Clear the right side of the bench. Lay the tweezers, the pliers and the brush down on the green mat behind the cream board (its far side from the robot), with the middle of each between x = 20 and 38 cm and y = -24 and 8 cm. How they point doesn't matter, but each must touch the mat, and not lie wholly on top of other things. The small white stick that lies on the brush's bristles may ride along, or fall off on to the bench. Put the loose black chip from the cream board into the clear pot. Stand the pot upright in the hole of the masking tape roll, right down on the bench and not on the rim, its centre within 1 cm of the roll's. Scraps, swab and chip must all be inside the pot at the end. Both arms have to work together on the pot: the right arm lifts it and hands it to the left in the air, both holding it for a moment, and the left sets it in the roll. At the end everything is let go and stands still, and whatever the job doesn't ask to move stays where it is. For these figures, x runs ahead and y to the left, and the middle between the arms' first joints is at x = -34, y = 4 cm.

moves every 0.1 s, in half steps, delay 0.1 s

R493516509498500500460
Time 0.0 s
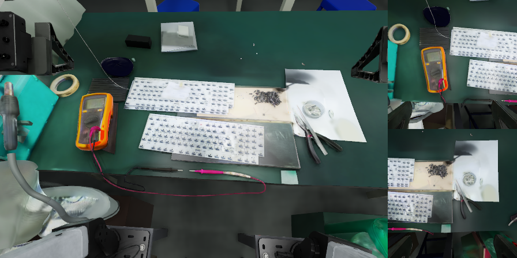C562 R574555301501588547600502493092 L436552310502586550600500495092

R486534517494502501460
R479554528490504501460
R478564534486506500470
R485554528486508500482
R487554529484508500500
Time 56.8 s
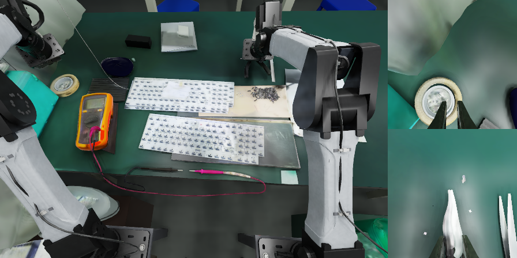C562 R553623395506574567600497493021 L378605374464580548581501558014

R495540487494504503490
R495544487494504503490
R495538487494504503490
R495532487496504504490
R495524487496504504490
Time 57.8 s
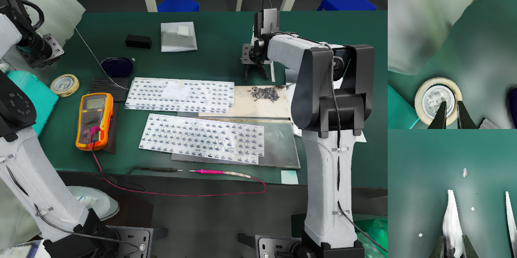C562 R553628394507575566600498493021 L378605374464580548581501558014

R495512491
R495512491496502502525
R495512491496502502525
R495510493498502502519
R496504498
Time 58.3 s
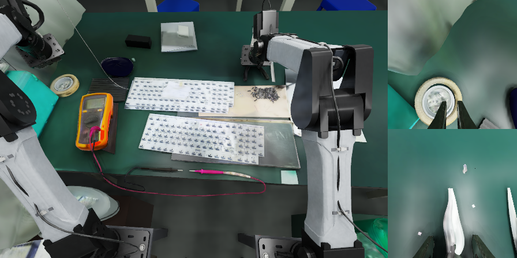C562 R553629394507575565600498491044 L378605374464580548581501558014

R496502498
R498502496
R499484494
R499464492
R497428488
R500392486
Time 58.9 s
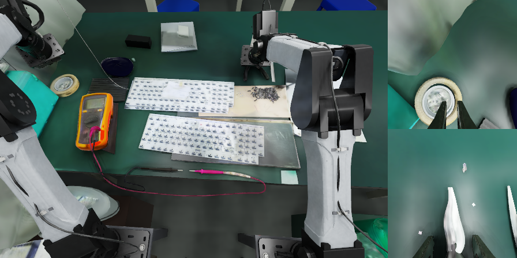C562 R553629392507577564600499490044 L378605374464580548581501558014

R519366476508498499500
R538340470516498500500
R534356480518498500500
R549390475516500502500
R563436461510502501500
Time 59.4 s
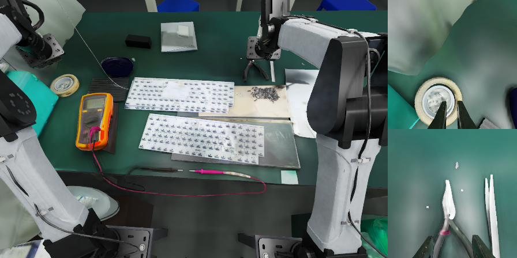C562 R555614385508578562600498490044 L378605374464580548581501558014

R570462445506502501500
R554456466508500501500
R552442469512502499500
R554434466516506500500
R564438453514508500500
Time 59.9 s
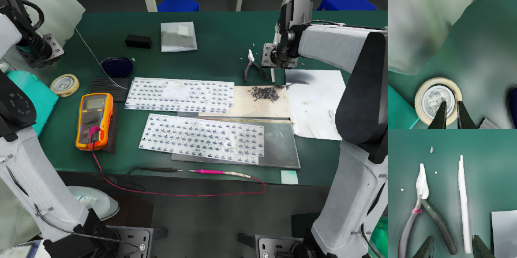C562 R565616374510580560599498486044 L378605374464580548581501558014

R556438470514508500500
R558442468512510499500
R559448462512510499500
R568450449512514499500
R558446468512512499500
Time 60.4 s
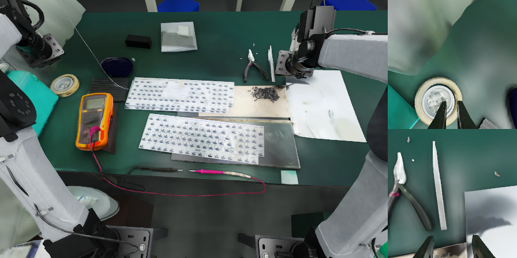C562 R575615363514580559598498479044 L378605374464580548581501558014

R558446468512514499500
R560450462512516499500
R570454449512520499500
R560450466512516499500
R560450466512518497500
